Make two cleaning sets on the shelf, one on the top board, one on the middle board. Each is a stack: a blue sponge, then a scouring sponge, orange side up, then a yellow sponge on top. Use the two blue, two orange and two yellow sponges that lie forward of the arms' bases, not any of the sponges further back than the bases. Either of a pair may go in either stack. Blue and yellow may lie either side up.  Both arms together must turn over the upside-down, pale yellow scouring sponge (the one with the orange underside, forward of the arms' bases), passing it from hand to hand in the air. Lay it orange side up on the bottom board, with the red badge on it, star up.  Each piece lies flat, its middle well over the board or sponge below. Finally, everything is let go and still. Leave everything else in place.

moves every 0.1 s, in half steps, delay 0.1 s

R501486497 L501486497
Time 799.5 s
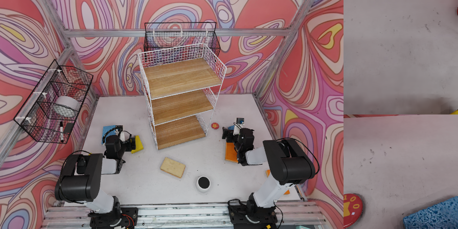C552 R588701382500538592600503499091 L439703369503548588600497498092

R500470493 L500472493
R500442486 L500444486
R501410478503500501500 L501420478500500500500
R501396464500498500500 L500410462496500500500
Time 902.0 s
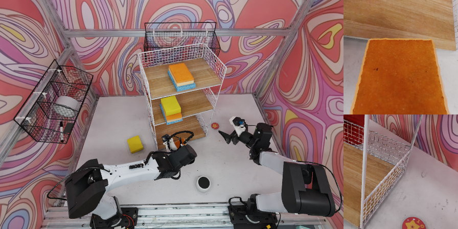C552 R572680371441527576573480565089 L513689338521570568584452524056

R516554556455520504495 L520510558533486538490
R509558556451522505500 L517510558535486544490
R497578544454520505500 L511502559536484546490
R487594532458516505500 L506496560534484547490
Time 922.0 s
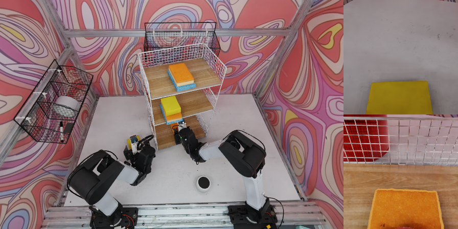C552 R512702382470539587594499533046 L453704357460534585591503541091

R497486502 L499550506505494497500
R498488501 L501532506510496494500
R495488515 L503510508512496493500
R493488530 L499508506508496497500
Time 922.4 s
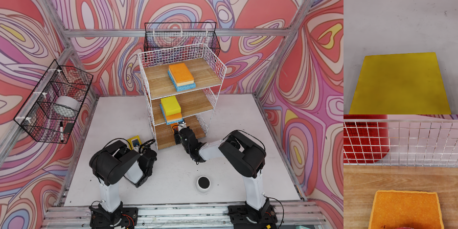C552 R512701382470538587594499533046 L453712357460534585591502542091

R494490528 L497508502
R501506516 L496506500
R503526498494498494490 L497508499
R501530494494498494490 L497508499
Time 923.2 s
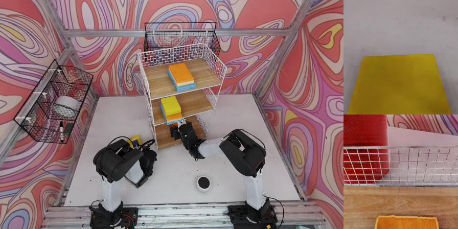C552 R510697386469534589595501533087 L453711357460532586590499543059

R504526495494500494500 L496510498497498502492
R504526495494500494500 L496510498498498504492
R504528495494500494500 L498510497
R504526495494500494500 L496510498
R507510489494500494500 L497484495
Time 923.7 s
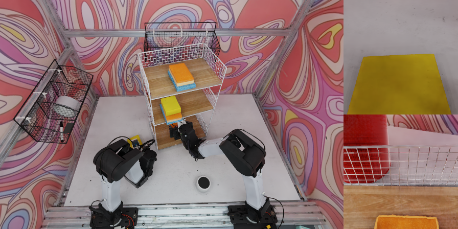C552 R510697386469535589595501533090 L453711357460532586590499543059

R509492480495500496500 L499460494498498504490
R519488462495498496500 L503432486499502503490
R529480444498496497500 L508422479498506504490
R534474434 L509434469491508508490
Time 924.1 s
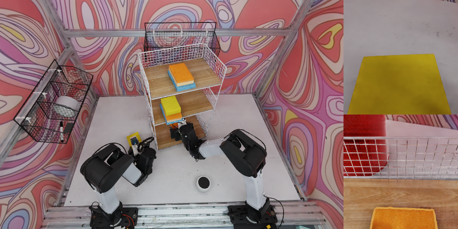C552 R512698384470537588595500533090 L454702358462530587591495542059

R536482428503490501500 L511450460487510513490
R541494425504488502500 L511458458483512515490
R547504424505484504500 L513458457485512514490
R532494445506486506500 L508472467485508514490
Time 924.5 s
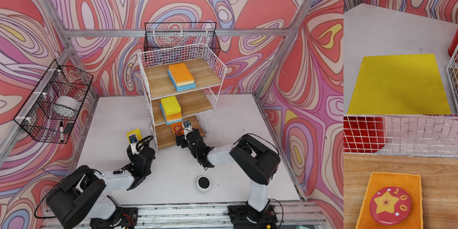C552 R520699373467539586593498536090 L457689353468529590593493535058

R530490450510484508500 L512464469489510512490
R533488451512480511500 L515454467491510512490
R548500442511478510500 L521436461494514509490
R536494456511482510500 L514446470495510508490
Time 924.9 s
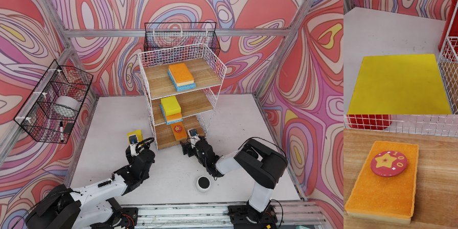C552 R527704363461540583590499543090 L460681347475530592596496528058

R534484460514478510500 L510446470495510510490
R538476460516474514500 L509448466491510512490
R555484449515472512500 L515432460493514511490
R537480458514476510500 L509440469496510509490
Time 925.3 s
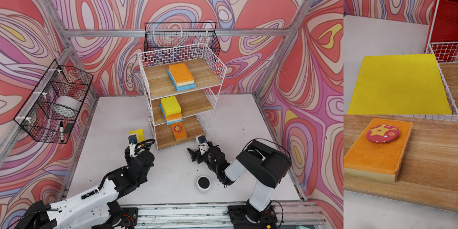C552 R536707356454538580587500550090 L463671342483530594598496519058

R526458470515474512500 L507444470496508509490
R525442480516474511500 L508446467494510513490
R540436477514474510500 L516426464496512509490
R527452476509478506500 L506436472499508506490
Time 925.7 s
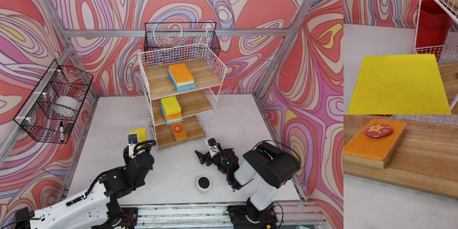C552 R545703354447532578583501556090 L467661337490530595599497511059

R516454481501478502500 L517424471500508507490
R513456487494480499500 L533412466497512511490
R518430503493486497500 L559388466498516508490
R515414517492490498500 L566382470500514507490
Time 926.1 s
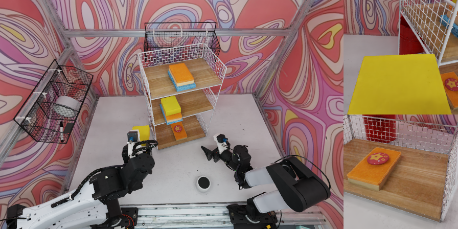C552 R550689355441522578579499561090 L473646332501529596600495501059

R510414520486492497500 L573400481500510512490
R513422520479494497500 L580410485501510513490
R513426518476498496500 L585412492500508512490
R513418518477500498500 L587406496501508509490
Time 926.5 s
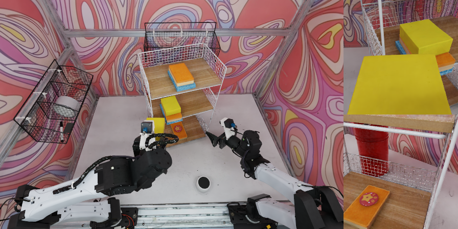C552 R553666362440517578579496561090 L489629329510529595599497490059

R516410507481502500500 L588400504503510508490
R522402498485502502500 L589404511503512508490
R532404468490502504500 L586406524502514511490
R541406444495500508500 L586406536501520513490
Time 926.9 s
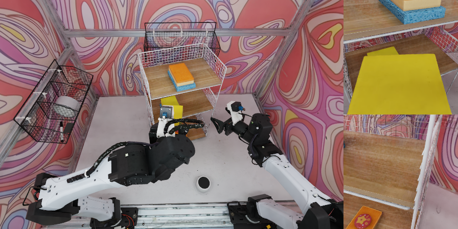C552 R557646366442517580581497559090 L505612330516527595599495485059

R547420412499496510500 L560410562501524513490
R547428393501494513500 L531416584500526514490
R533444397500490514500 L506436588500526514490
R518452408500488514500 L502454579500528512490
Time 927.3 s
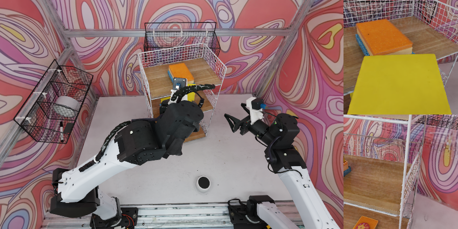C552 R567629355445508583583496556090 L512595341522526594598495479059

R511458423497488514500 L503476569497530514490
R503478444493488511500 L515490550497526511490
R500474455495490510500 L518492555498524508490
R497470462495490510500 L517498562498522508490
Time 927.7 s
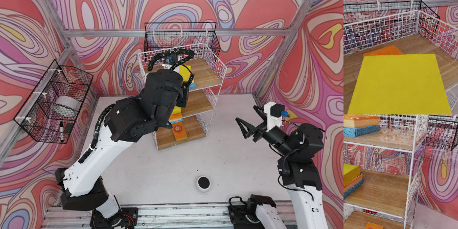C552 R570619343443500582582495557090 L508589353527526593596498472059

R501462464495494510500 L512492580499522506490
R499468468496494509500 L511494564500518504490
R496476474495494508500 L525510555498518504490
R496490482493494507500 L533520550499516503490
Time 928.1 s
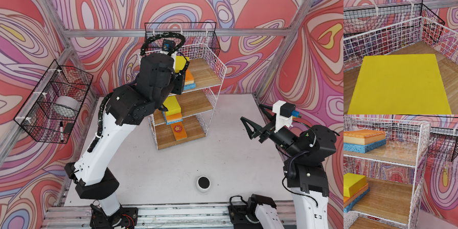C552 R571612339442496581581496558090 L506588365531527591595499468059

R497492488493496507500 L534518554501514502490
R498492489493498507500 L528516556503510501490
R499494491493498507500 L526508550503508498490
R500500493492498505500 L524496535507508496490
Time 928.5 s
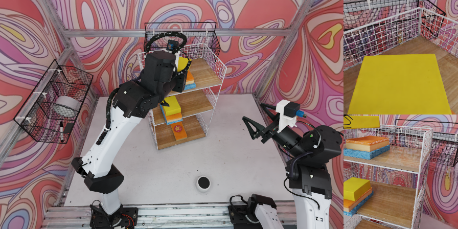C552 R571608337440495580580496559090 L509595373533532589593501464058

R500506496492498505500 L520490525507508493490
R498510497490498506500 L515486521509506492490
R499510498490498506500 L515494521508504495490
R499510498490500504500 L513498520508504495490
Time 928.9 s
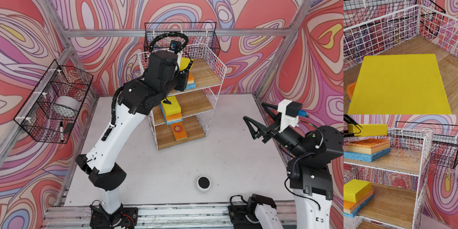C552 R571608337440494580580496560090 L511596375535532588593501463058

R499510498490500504500 L511492517508504495490
R499510498490500504500 L507484515510504494490
R497510499492498503500 L503472508513504490490
R497512499492498503500 L501472506511504491490
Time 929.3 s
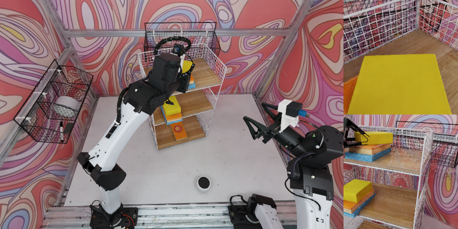C552 R571608336440495580580497560090 L512601378535534588593502463058

R497510499493498504500 L501468502511504491490
R497512499493498504500 L500464500511502491490
R497512499492498503500 L499466498510502494490
R497512499492498503500 L499466498510502494490
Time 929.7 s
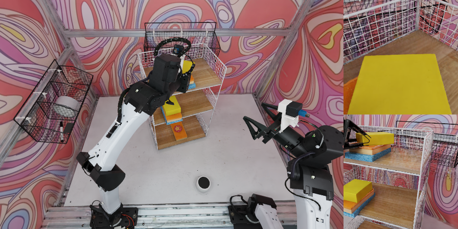C552 R571608336440495580580497560090 L513601378535533588593501463058

R497510499493498504500 L499468498510504494490
R497510499493498504500 L499468498510504494490
R497510499492498503500 L499468498509504492490
R497512499492498503500 L499468498509502492490
R497510499492498503500 L499468498509502492490
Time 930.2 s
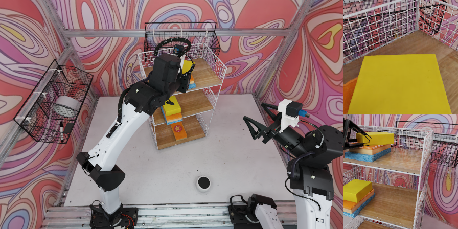C552 R571608336440495580580497560090 L513601379535532588593501462059

R498510501492498503500 L499468498509502492490
R498512501492498503500 L499468498509502492490
R500512500492500503500 L499468498509504492490
R500510500493500504500 L499468498509504492490
R500512500493500504500 L499468498509504492490
R497512499492498503500 L499468498509502492490
R497512499492498503500 L497468499510502494490
R497512499492498503500 L496468498508502495490
R497510499493498504500 L499468498507502493490
R497512499492498503500 L498468497507504493490
R498512501492498503500 L498468497507504493490
R497512499492498503500 L499470498507502493490
R498510501493498504500 L498470497508502495490
R500512500492500503500 L496470498508502495490
R500510500492500503500 L499470498507502493490
R498512501492500503500 L499470498507502493534
R497512499492498503500 L499470498507502493534
R497510499492498503500 L498470497507504493521
R500510500493500504500 L498470497507502493500
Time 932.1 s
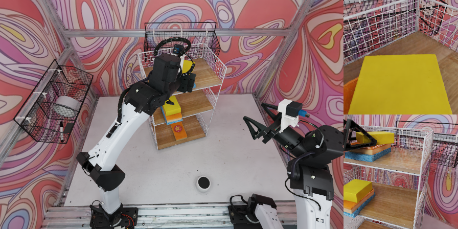C552 R571608336440495580580497560090 L513601379535532588593501462091

R497510499493498504500 L499470498507502493500
R497510499492498503500 L498470497508502495500
R497510499492498503500 L496460486508502495500
R497510499492498503500 L494450475508502495500
R497510499492498503500 L500432455514502492500
R497512499492498503500 L505424440516502492500
R500510500495500503500 L518410435524502490500
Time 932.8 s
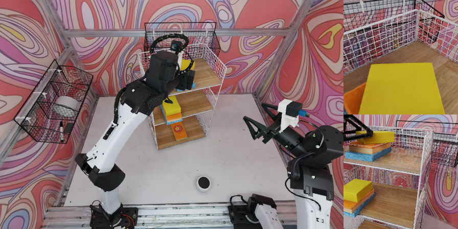C552 R571608336440495580580498560090 L512595376536528589593500462091

R500508500 L521382435535500485500
R500506500 L513362449545498481500
R498508501 L508348460552496477500
R500508500 L499358461547498478500
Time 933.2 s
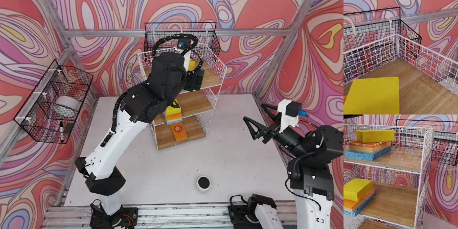C552 R571608336440496580580498560090 L518583367540515591591501460091

R500508500 L496376455541502479500
R500508500 L488444458516504492500
R500506500 L479500459496504500500
R500508500 L477522467487504506500
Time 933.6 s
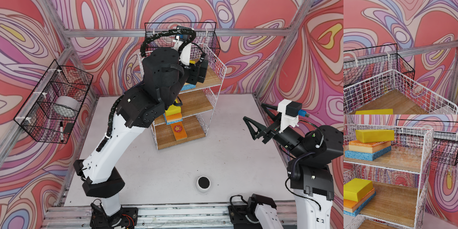C552 R571608336440496580580498560090 L518570362541499591591501459091

R500508500 L483544473479504508500
R500508500 L492554479478506509500
R500506500 L498566485474506511500
R500508500 L498560485476506510500
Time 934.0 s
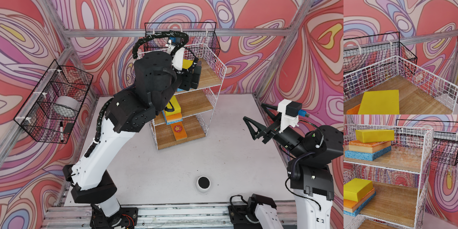C552 R571608336440496580580498560090 L514574358541507591591501459091

R500506500 L502538487483506506500
R500506500 L504532488484508505500
R500508500 L508526490484508505500
R500508500 L511522491484508505500
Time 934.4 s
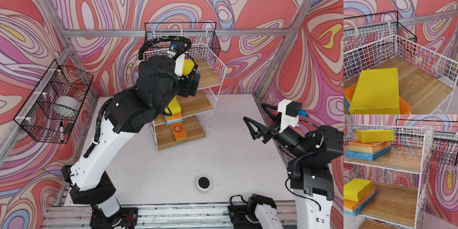C552 R571608336440496580580499560090 L513581356542519589590502457091

R500506500 L513516494488508503500
R500508500 L517532501487508506500
R500506500 L520542506485508510500
R500506500 L522542510486508508500
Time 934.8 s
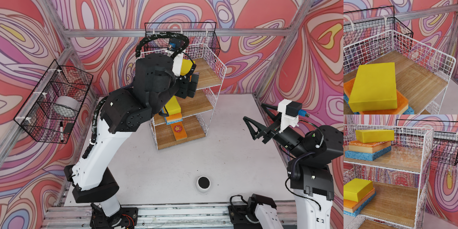C552 R571608336440496580580499560090 L513581355544521587589500455091

R500508500 L519536512488506507500
R500508500 L515528509490504504500
R500508500 L514520508492504503500
R500508500 L512514509
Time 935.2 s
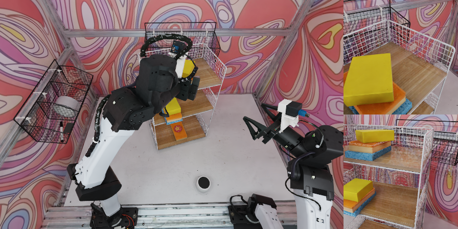C552 R571608336440496580580499560090 L514584355545526585588501453091

R500508500 L510510508
R500508500 L510512508
R501506502 L510510508
R501504502 L511510507
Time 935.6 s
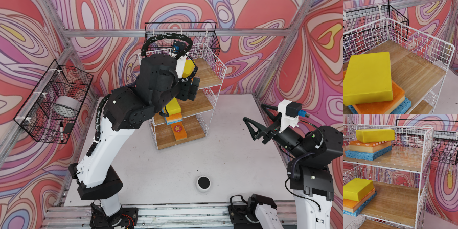C552 R571609336440496580580500560090 L514585355546527585588501452091

L510508508
L510508508
L510508508
L511510507
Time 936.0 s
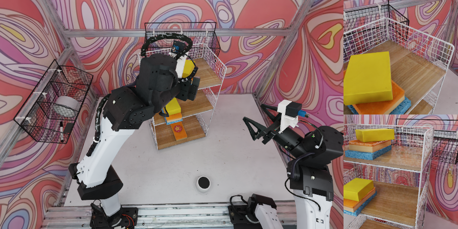C552 R571609336440496580580500560090 L514584355546527585588501452091

L510510508
L510508508
L510508508
L509508506
L508508505
L506506506
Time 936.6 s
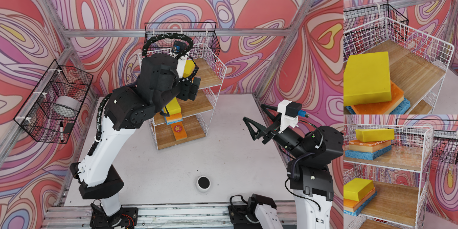C552 R571609336440496580580500560090 L515585356546527584588500452091

L506506506
L506506506
L508506505
L508506505
L505506504
L504504502
L504504502
L504504502
L504504502
L504504502
L504504502
L504504502
L504504502
L504504502
L504504502
L502504503
L502504503
L502504503
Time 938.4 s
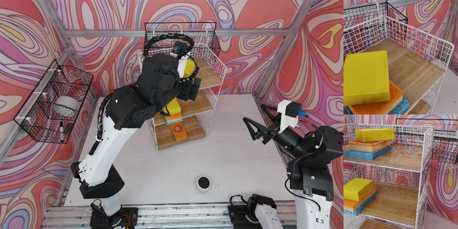C552 R571609336440496580580500560090 L515586356546528584588500452091

done
